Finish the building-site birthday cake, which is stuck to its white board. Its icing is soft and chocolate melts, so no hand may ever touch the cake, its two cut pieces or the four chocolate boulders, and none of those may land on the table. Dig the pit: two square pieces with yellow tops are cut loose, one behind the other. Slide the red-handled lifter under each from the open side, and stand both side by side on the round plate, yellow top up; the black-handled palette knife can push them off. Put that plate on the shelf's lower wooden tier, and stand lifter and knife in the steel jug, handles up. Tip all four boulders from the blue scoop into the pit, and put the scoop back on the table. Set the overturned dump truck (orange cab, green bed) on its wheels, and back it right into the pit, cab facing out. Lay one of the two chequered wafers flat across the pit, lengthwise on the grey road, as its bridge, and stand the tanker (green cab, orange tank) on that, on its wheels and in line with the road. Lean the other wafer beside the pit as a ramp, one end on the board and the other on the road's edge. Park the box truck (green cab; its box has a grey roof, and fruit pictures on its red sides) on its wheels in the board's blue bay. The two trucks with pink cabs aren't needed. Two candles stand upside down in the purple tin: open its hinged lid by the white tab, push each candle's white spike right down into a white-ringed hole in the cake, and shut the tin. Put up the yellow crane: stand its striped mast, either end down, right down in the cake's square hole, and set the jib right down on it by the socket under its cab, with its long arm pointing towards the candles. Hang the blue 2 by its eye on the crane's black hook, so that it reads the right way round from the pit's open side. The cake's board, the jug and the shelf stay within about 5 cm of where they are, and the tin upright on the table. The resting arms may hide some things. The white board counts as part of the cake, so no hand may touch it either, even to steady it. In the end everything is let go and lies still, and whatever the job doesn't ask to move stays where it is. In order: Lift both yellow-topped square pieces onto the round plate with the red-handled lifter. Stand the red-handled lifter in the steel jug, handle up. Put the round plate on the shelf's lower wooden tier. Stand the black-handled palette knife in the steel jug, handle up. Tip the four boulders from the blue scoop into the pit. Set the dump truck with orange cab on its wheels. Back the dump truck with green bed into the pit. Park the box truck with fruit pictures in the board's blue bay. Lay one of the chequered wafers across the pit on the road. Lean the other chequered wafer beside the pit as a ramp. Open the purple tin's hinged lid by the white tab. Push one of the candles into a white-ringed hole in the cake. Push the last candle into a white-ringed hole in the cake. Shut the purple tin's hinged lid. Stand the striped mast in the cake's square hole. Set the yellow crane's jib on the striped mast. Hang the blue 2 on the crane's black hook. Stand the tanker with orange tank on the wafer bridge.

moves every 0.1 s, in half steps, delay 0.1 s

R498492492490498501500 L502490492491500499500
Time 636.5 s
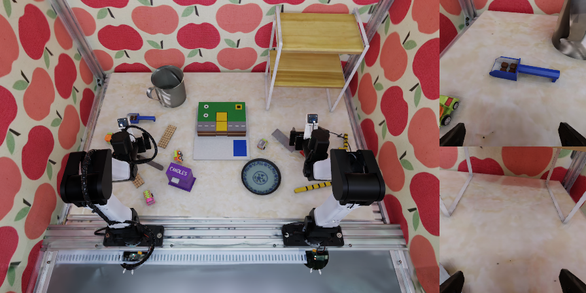C561 R582723392509539591599488495093 L411729389484547587598500519094

R498484485480498502500 L503480483480502498500
R489446479482492503500 L510440483485508498500
R482410484488486504500 L517402491494514499500
R469408458489474507500 L534404474495528497500
R461428430485462510500 L548424452492540498500
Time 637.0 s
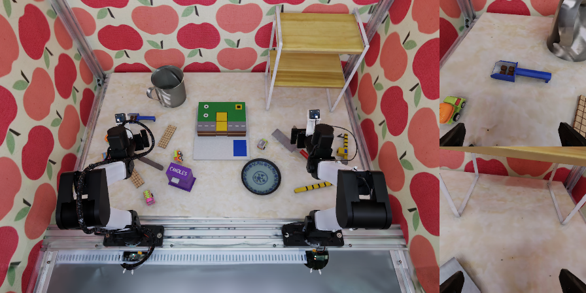C561 R581713389505544590599490500093 L413718387487550586599500515094

R459454412482458510500 L550450437490544497500
R457464413484458511500 L553462436490544497500
R454466418486458512500 L552466438493544496500
R461476444489468510500 L540476457495534497500
R462458435492464509467 L543458451499538497500
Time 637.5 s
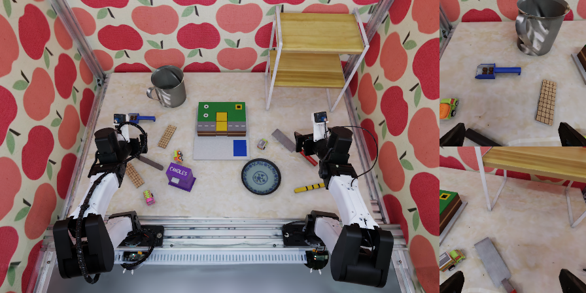C561 R576702375485547587598495520093 L420708376507552585600498493094

R461444418494460510467 L549440443503544499500
R469438423499464509483 L547426442507544500467
R471446440501470505500 L544428447509542501467
R471474459497474505500 L540452457503536499483
R478486470494482506500 L535468461499530497500
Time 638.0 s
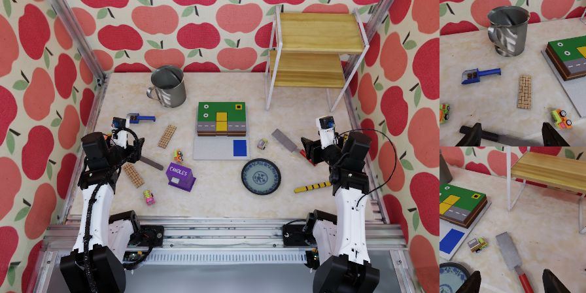C561 R573692363470546584594497535061 L426698367524550584596499473061

R484482476497486505500 L530470469501526498500
R487478483501490503500 L522470478505518499500
R490478489503492502500 L517466484507516500500
R490480494503494502500 L513464487507514500500
R493480496503494502500 L509460489509512501500
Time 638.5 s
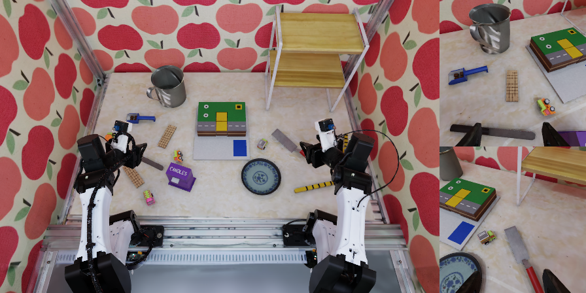C561 R572693360465549580592500540061 L429697362533551580593497463061

R493480496 L512458488511512502500
R495480497 L512458488511512502500
R494482499 L512460488509512501500
R497490498 L509466494507510500500
R498496499 L508472495507508500500
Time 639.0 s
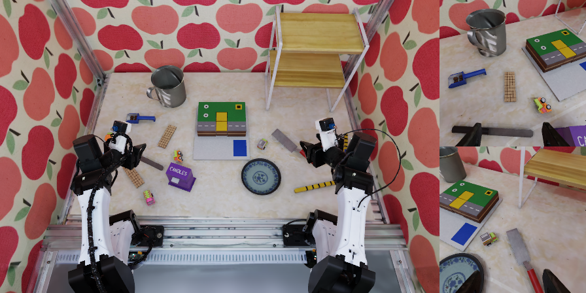C561 R571691360463548580591500542061 L429694360535550579592499460061

L508476498507506500500
L507476497507506500500
L505476499507506500500
L505476499507506500500
L505478499504504500500
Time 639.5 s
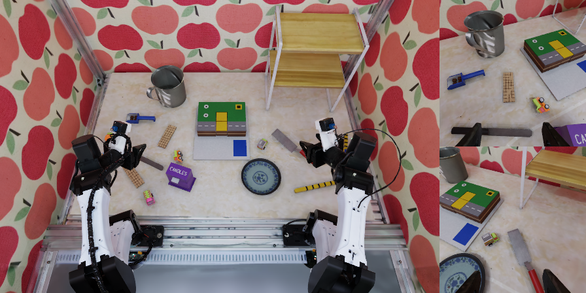C561 R571690360462547580591500542061 L430693360537549579591499458061

L504482500
L503492499
hold
hold
hold
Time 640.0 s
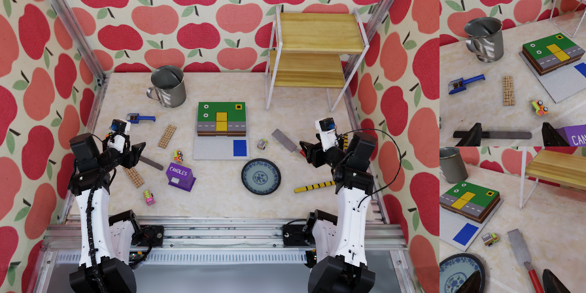C561 R571690360462547580591500542061 L430690359538547579590500457061

hold
R508522502499488495500
R516546505496474491500
R525568508493466489500
R527582509489462487500
R524580507492462486500
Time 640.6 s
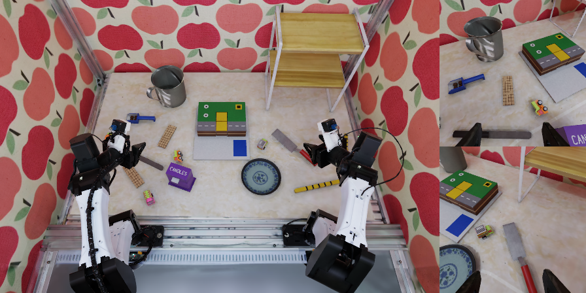C561 R576698362459552575587499549061 L430690359538548579590500457061

R509548501498470487500
R509544501499470490490
R512546500497472493490
R517558503492476498495
R511558497489478498500
